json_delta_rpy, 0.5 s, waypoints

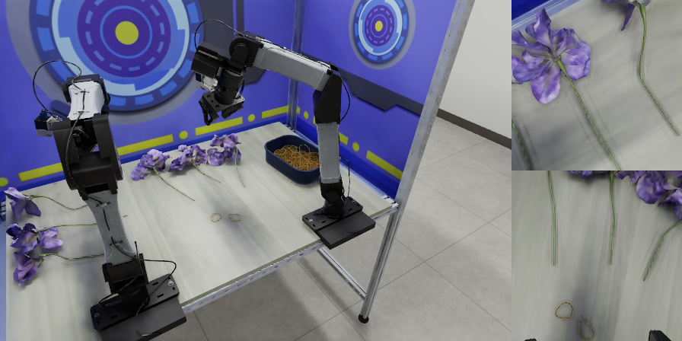R 250 -43 311, 46 11 -88, 23 -97 0, 60. L 331 345 246, 27 49 -83, 87 -50 -1, 59. Camera -581 316 765, 70 -41 -58, -51 -86 0

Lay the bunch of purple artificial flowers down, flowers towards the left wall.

{"right": {"position": {"x": 3.3, "y": -2.0, "z": -2.1}, "rotation": {"roll": -0.4, "pitch": -1.0, "yaw": -1.0}}, "left": {"position": {"x": 0.3, "y": -1.6, "z": 3.1}, "rotation": {"roll": -0.1, "pitch": -0.5, "yaw": -0.4}, "grip": 0.65}}
